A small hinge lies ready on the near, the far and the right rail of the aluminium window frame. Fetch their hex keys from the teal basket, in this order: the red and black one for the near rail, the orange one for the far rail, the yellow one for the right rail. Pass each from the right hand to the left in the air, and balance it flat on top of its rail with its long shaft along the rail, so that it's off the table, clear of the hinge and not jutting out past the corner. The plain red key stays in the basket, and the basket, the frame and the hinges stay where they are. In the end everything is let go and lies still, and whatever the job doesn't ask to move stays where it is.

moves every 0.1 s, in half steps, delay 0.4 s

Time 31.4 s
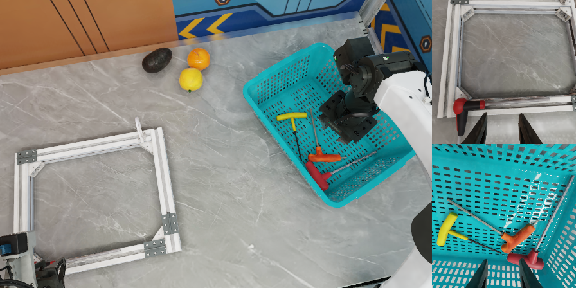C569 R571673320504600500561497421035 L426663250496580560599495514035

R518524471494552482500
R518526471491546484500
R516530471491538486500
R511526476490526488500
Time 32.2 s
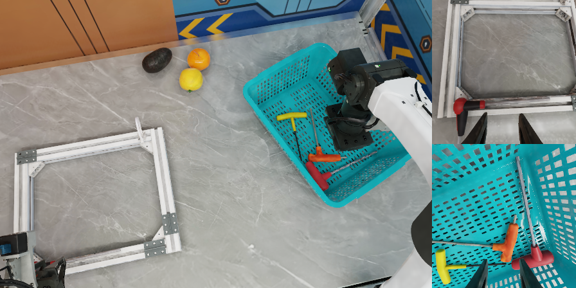C569 R574676315513599495516492402035 L426663250496580560599495514035

R508532483491506492500
R506528489493502492500
R506526491493500492500
R506524491493500492500
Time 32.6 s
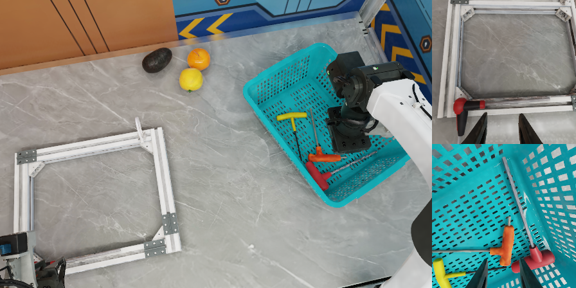C569 R575677314515599492508491401035 L426663250496580560599495514035

R504522491493500494500
R504522491491500494500
R504520493493498494500
R504518493493498494500
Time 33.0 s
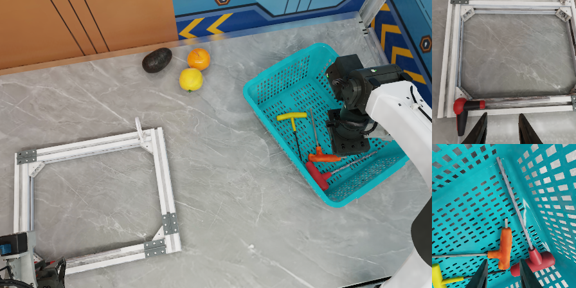C569 R575678314515599492507491401035 L426663250496580560599495514035

R503510495
R502504498
hold
hold
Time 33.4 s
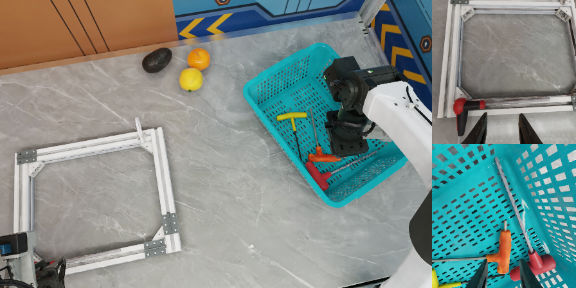C569 R576680313518598490507489401035 L426663250496580560599495514035

hold
R498508498
R497516497
R495528497
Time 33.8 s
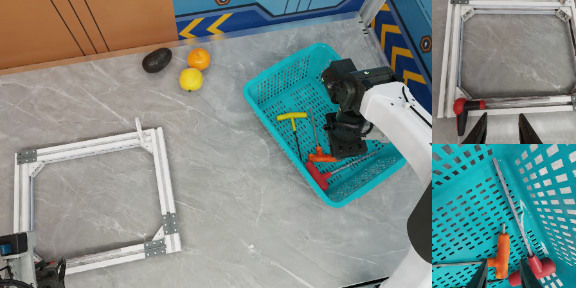C569 R576681312518598489507488401035 L426663250496580560599495514035

R495536497
R494536501503500503500
R495530503
R494520507505500503500
R494516509
R492518507
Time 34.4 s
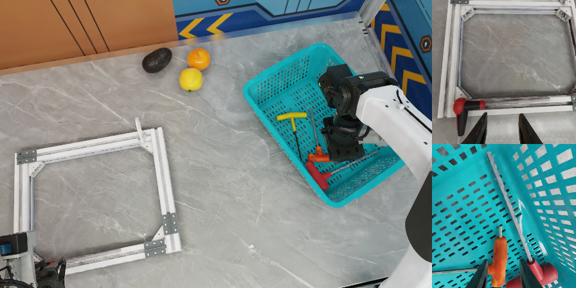C569 R576686311519597487508486401035 L426663250496580560599495514035

R493522503
R494520501
R495514503
R495508503
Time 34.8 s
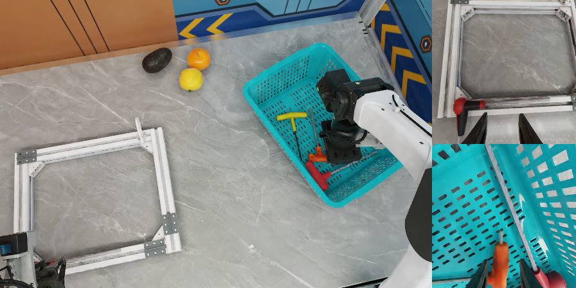C569 R576688311519598489508487401035 L426663250496580560599495514035

R495506503
R496506501
R496504501
R496504501
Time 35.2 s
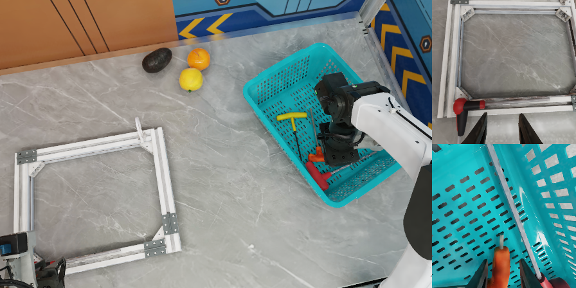C569 R575691311519598489508487401035 L426663250496580560599495514035

R496502501
R496502501
hold
hold
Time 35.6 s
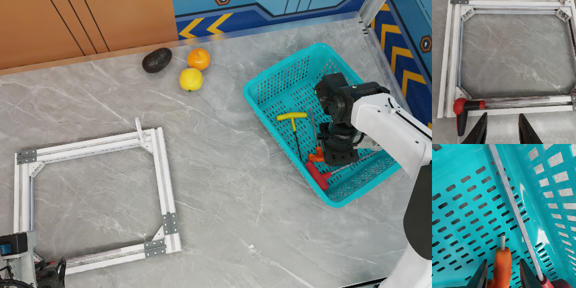C569 R575691311519598489508488401035 L426663250496580560599495514035

hold
R498502498 L503500503
R498504498 L507498506
R500504498 L520492512498502498500
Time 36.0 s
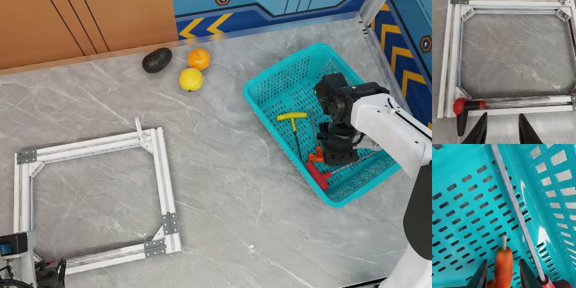C569 R575691311518598490508488401035 L426663250496580560599495514035

L527488518499500496500
L530486521496498489500
L529492518491496484500
R500502500500500500465 L529492518488496479500
R500502500500500500465 L534494515487498475500
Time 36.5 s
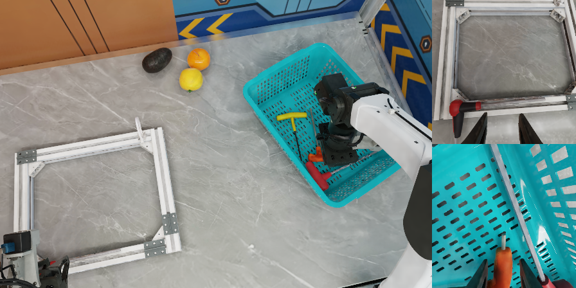C569 R575691311518598490508488401035 L429661252499579561599493510035

R500500498500500500481 L538494512486500470500
R500500498500500500481 L541496511486502468500
R500498498500500500481 L545494510487502467500
R500496498 L547494510485504466500
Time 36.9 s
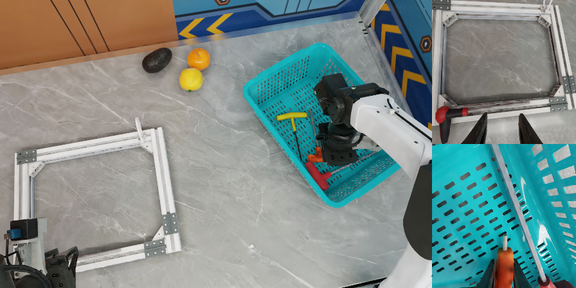C569 R575692311518598490508488401020 L434659256506581558598485511035

R500482500 L547494510485504466500
R500468502 L547494510485504466500
R499440506503498507490 L547494508485504466500
R498412510506494511490 L549494508485506466500
